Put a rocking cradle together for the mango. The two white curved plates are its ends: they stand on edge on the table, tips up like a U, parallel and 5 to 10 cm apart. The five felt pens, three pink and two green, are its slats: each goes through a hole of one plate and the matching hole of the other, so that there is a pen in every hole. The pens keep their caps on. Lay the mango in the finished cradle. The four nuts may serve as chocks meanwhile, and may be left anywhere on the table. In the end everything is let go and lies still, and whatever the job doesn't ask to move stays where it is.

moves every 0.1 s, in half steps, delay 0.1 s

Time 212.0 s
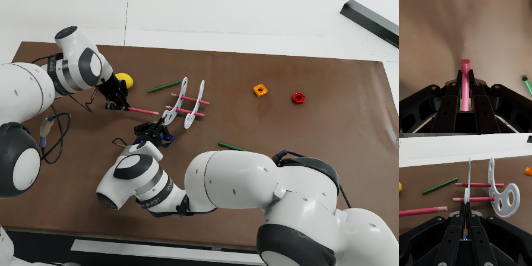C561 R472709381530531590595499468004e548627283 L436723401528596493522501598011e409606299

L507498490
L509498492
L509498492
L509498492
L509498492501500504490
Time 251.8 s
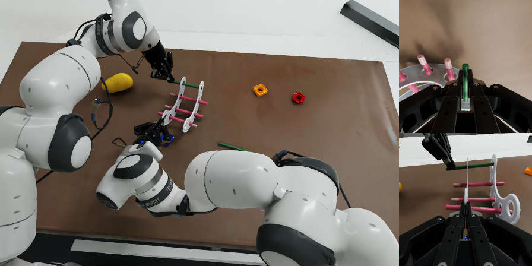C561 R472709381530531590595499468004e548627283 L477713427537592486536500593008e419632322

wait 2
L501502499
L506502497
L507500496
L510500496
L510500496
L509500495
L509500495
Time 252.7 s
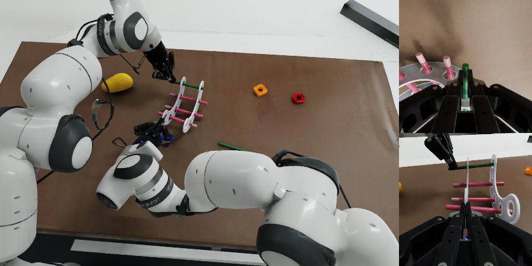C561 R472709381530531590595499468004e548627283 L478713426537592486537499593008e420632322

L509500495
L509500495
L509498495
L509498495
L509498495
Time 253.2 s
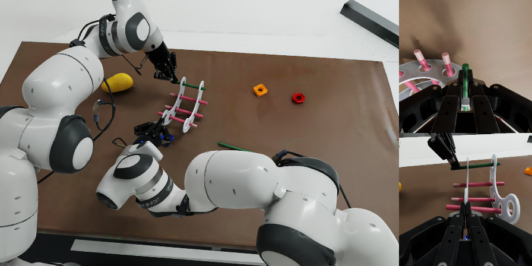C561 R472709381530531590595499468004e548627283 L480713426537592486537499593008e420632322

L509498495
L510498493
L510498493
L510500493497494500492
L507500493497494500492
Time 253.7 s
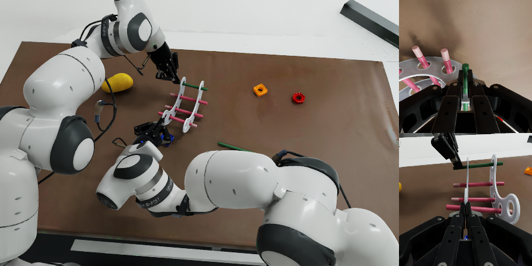C561 R472709381530531590595499468004e548627283 L482712425537592486538499592008e421632321

L506500495496494501492
L503500494496494501492
L503500494496496501492
L503500494
L503500494
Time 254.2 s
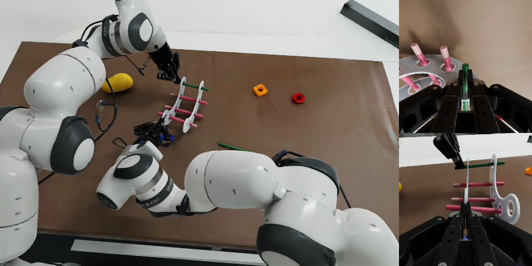C561 R472709381530531590595499468004e548627283 L483712425538592486538499593008e421632321

L502500496
L500500494
L499500496
L499500496
hold
hold
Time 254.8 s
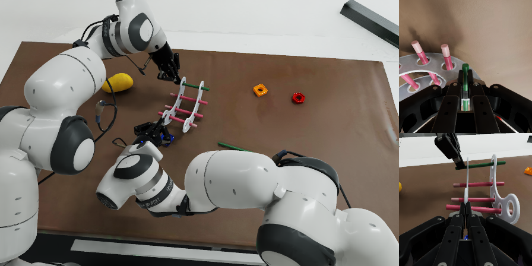C561 R472709381530531590595499468004e548627283 L483712424538591485536500593008e421632321

hold
hold
L499500501501500501519
L499500501501500501519
L499500501501500501519
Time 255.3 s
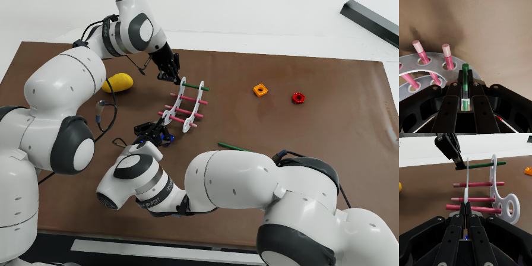C561 R472709381530531590595499468004e548627283 L483712424538591485536501593008e421632321

L499500501501500501507
hold
hold
hold
hold
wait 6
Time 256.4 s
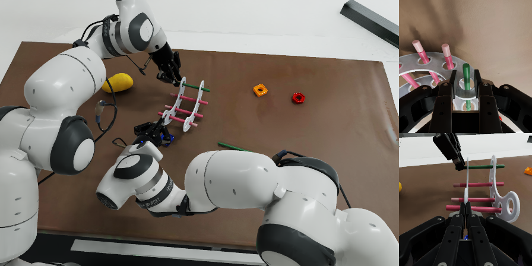C561 R472709381530531590595499468004e548627283 L483712424537592485536500593027e421632321

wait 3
L484486504
L469472510
L471446492
L477426472499500501500
L503432445499500501500
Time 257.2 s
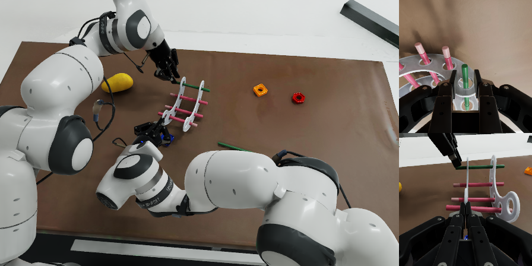C561 R472709381530531590595499468004e548627283 L481708425537592487535499594027e421630320

L528446424498500504500
L545466411497500506500
L539484428
L542494431500500506507
L542498431501498504507
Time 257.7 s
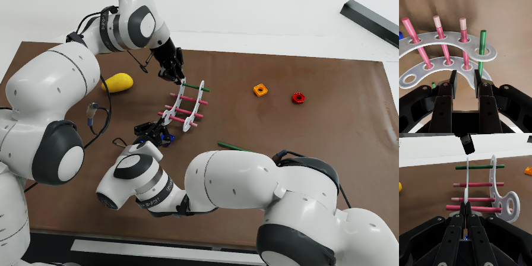C561 R472709381530531590595499468004e548627283 L487699415535593487535500594027e422620312

L548496425501498504506
L536496439
L539498436
L542504436501498504500
L549510429
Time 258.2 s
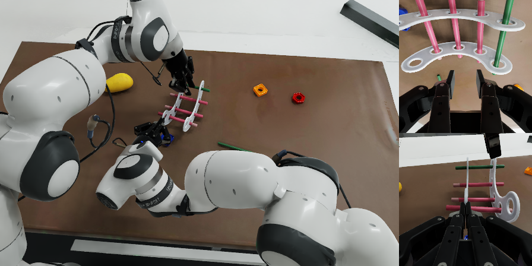C561 R472709381530531590595499468004e548627283 L496698404532594488534500594034e424614305

L540508440
L542516439503500503500
L542522439501498504500
L547528434
L538522447
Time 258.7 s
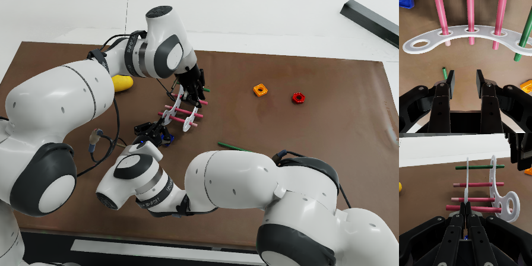C561 R472709381530531590595499468004e548627283 L505702392530595489534500594034e426611299

L538526447503498503500
L538532447504498504500
L544538439
L536528450
L537530449501498504500
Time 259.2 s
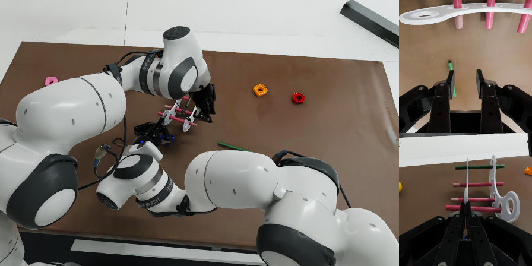C561 R472709381530531590595499468004e548627283 L514708382528596490533500594034e429610295

L534530454
L534530454
L534528457500498503500
L525520471
L518520481
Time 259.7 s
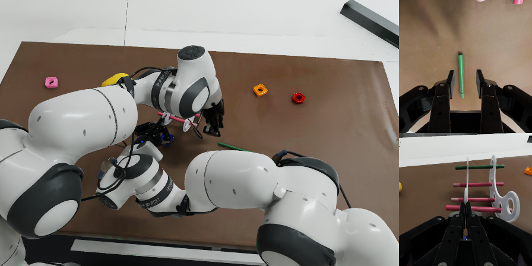C561 R472709381530531590595499468004e548627283 L521715373526596491532500595034e431610293

L513522491
L511524495
L511524498
L514524498
L516524499501500501500
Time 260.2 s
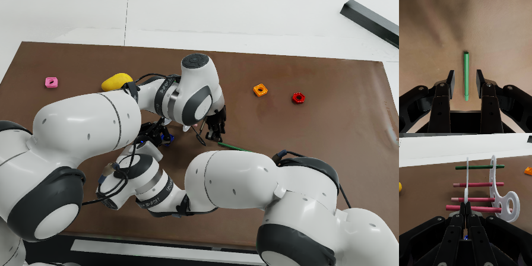C561 R472709381530531590595499468004e548627283 L522718370525596491532500595034e432610292

L517526498
L518526499
L517522503
L514518506
L511514509
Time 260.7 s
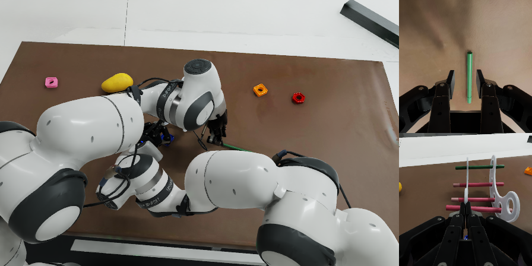C561 R472709381530531590595499468004e548627283 L523720368524597492532500595034e433610292

L511512509
L511512509
L511512509
L511510509
L511506509
L510502507
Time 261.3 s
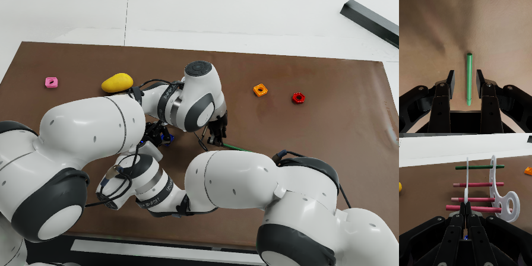C561 R472709381530531590595499468004e548627283 L524722368524597492532500595034e434611293

L508498509
L505496506
L501496504
hold
hold
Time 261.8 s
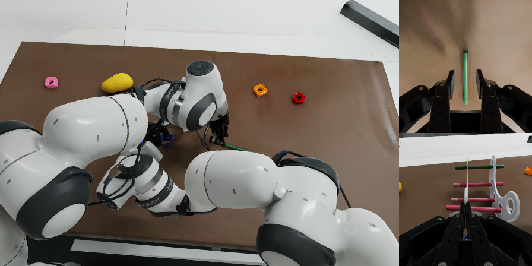C561 R472709381530531590595499468004e548627283 L525722369525597492532499595034e434612294

L497500497
L496500496
L497500497
hold
hold
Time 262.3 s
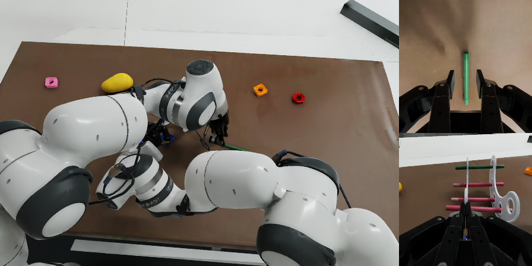C561 R472709381530531590595499468004e548627283 L525722369524597492532500595034e434612294

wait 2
L500510500
L499522499
L499532499
L500536500
L501532501501498499500
L503522503
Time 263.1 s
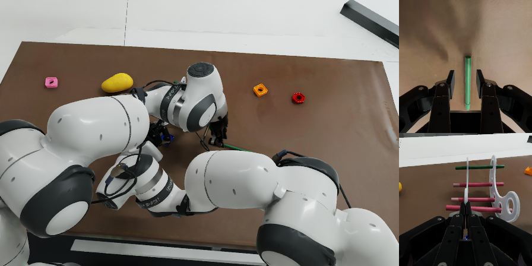C561 R472709381530531590595499468004e548627283 L524725369523597491532502595034e435613295

L503518503
L503516503
L503514503
L501514501
L501514501
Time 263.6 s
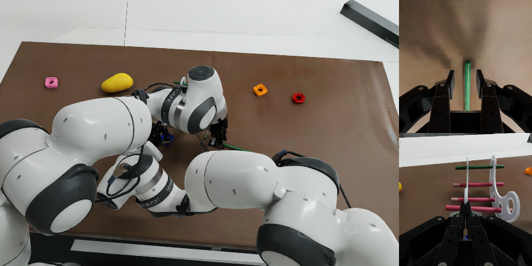C561 R472709381530531590595499468004e548627283 L524728369523597491531502595034e436614296

L501512501
L501512501
L501510501
L501510501
L501508501
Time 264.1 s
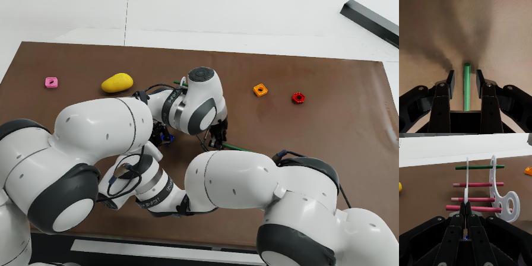C561 R472709381530531590595499468004e548627283 L525730369523597491531502595034e436614296

L501506501
L501504501
L503504500
L501504499
L499504496
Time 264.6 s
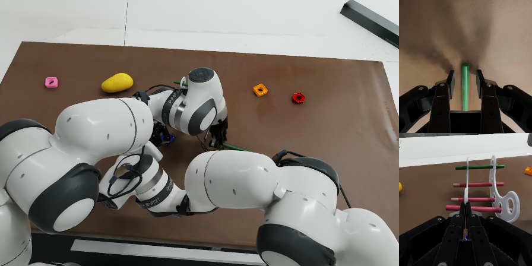C561 R472709381530531590595499468004e548627283 L525730370524597492531501595034e436615296

L497502494
L497500494
L499498496
L499496496
L500494497
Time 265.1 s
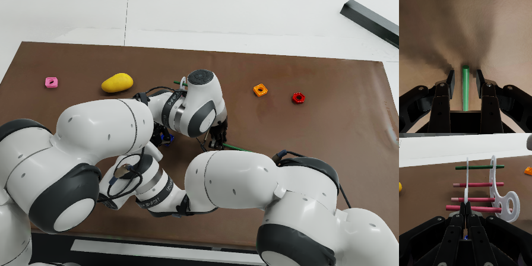C561 R472709381530531590595499468004e548627283 L525731369524597492531500595034e436615296

L500494497
L499496499
L497496497
L497496497
L497496497
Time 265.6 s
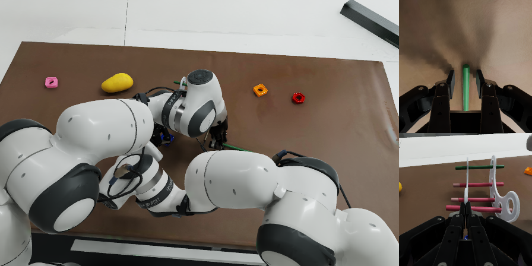C561 R472709381530531590595499468004e548627283 L525731369524597492531500595034e436615296

L496496498
L496496498
L499498499
L499498499
L497500500500500500467
L500500500500500500467
L500500500500500500469
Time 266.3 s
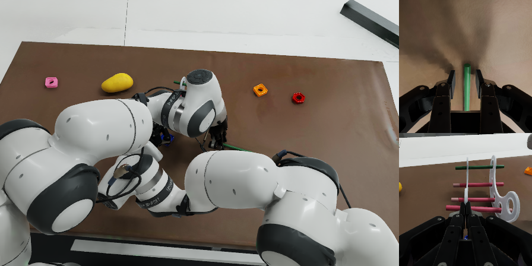C561 R472709381530531590595499468004e548627283 L525730369524597492531500595024e436614296

L500500503500500500485
L499500501500500500492
L499500501500500500492
L499500501500500500492
L500500503
L501500501
L500500500
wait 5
L500480500
L500460500
L500422500496500501492
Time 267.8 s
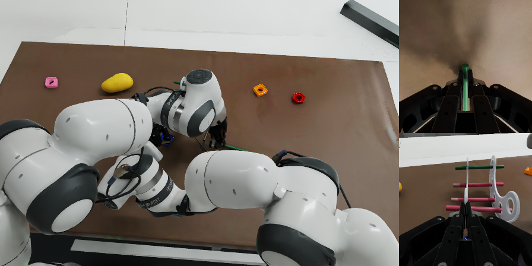C561 R472709381530531590595499468004e548627283 L525730369525597492531500595008e436614296

L499392499494500503492
L500364500493498504492
L501350501491496505492
L494348505491494505492
L486352511490494507492
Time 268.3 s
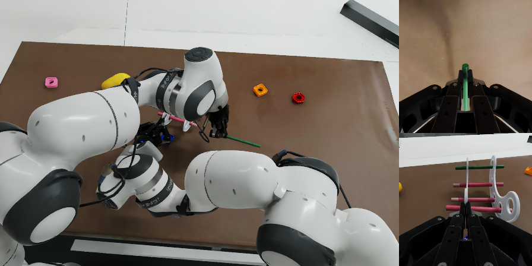C561 R472709381530531590595499468004e548627283 L525708368525596489532503595008e431608291

L451376524491494508492
L423398534491494508492
L405438542493494510492
L401468541494496508492
L404488538493498507492
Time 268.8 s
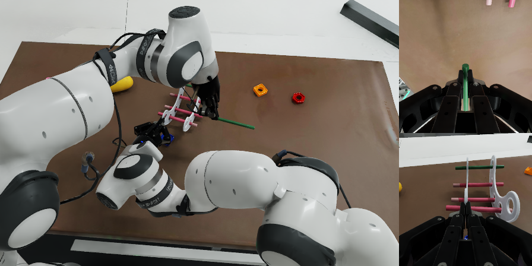C561 R472709381530531590595499468004e548627283 L514686371524596484530508595008e425604288

L436498525494500505492
L436502519496500504492
L432502518496500504492
L417500520494498505492
L433500513496498504492
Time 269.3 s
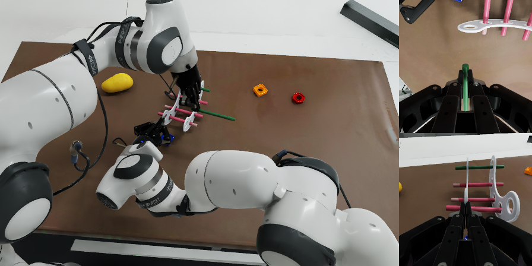C561 R472709381530531590595499468004e548627283 L500686377522596482530511595008e421603289

L427500513496498504492
L423500512494498503492
L412502514493498504492
L430500511494498503492
L429500512494498503492
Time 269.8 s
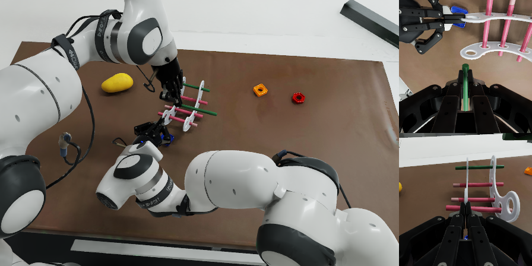C561 R472709381530531590595499468004e548627283 L485686382521596479528514595008e418603289

L427500513493500504492
L416500516493500504492
L434500515496500504492
L432500518496498504492
L427498519494498505492
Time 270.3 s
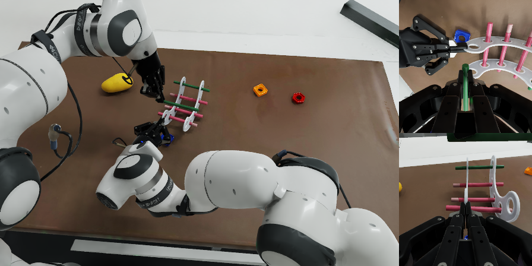C561 R472709381530531590595499468004e548627283 L472686385520595477528517594008e415602290

L416498521494498505492
L433498519494500505492
L429496523494500505492
L426496526496500507492
L415496533496500507492
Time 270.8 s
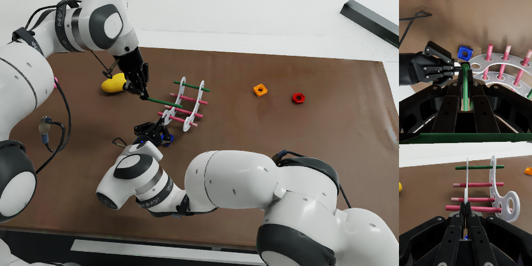C561 R472709381530531590595499468004e548627283 L459686388520594474527520594008e412602291

L433498530496500507492
L427502533494500508492
L424506536495500510492
L412508541494500511492
L429512539494500511492
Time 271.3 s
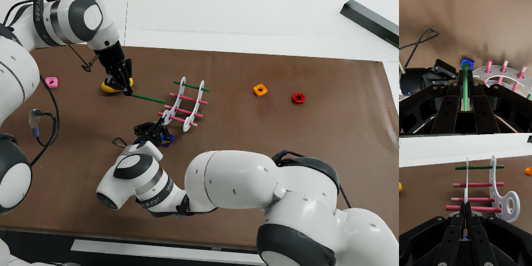C561 R472709381530531590595499468004e548627283 L446684390521594473527521594008e409603293

L425522540493502512492
L422532543493502512492
L412540544493502512492
L424564541491502514492
L439584535491502514492
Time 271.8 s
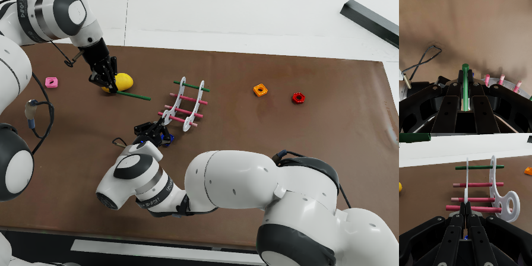C561 R472709381530531590595499468004e548627283 L433687394522593470526524594008e408605297

L458596528492502515492
L485602522492502515492
L502600514495502515492
L507578510497502514492e527528532
L520560503498502513492e529520519
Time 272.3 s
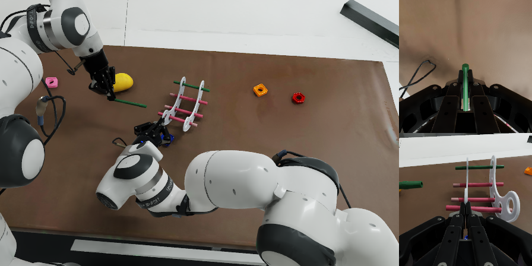C561 R472709381530531590595499468004e548627283 L429702396520592466525529592008e408609303

L527544499500502511492
L523530501500500508492
L521522502500500508492
L517516503500498508492
L518514505500496508492
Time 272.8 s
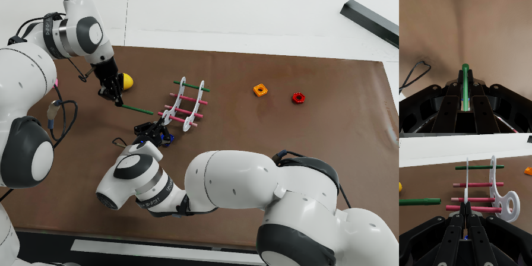C561 R472709381530531590595499468004e548627283 L434707395517592465527530591008e411611304

L518514505501496510492
L514514506501496510492
L514514506500496508492
L513514505500496508492
L510514505500496508492
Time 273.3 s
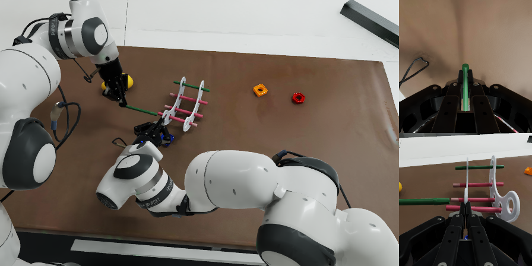C561 R472709381530531590595499468004e548627283 L437707394516592465528530591008e413611304

L510514505500496508492
L508514506500496508492
L508514506500496508492
L507514507500496508492
L505514506500496508492
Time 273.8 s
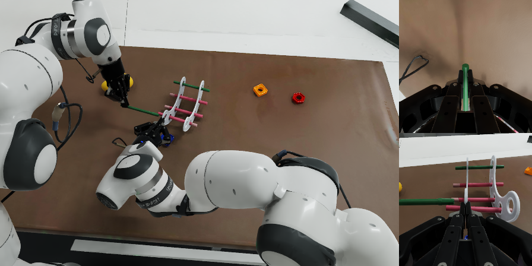C561 R472709381530531590595499468004e548627283 L439707394516592465528530591008e413611304

L504514507500496508492
L504514507500496508492
L503514509500496508492
L503514509500496508492
L501514507501496507492
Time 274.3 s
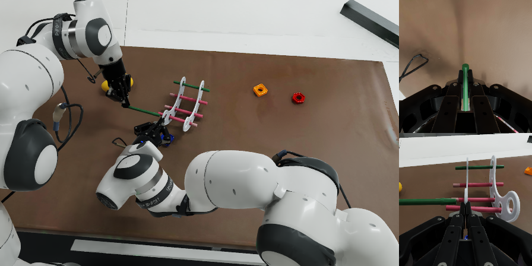C561 R472709381530531590595499468004e548627283 L440707394515592465528530591008e413611304

L498512507500498506492
L496508507
L494504505
L494500505
L497496506
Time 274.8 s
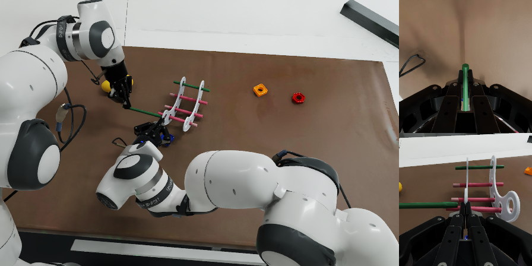C561 R472709381530531590595499468004e548627283 L440710394514592465525531592008e414611305

L500494506
L500496506
hold
hold
hold
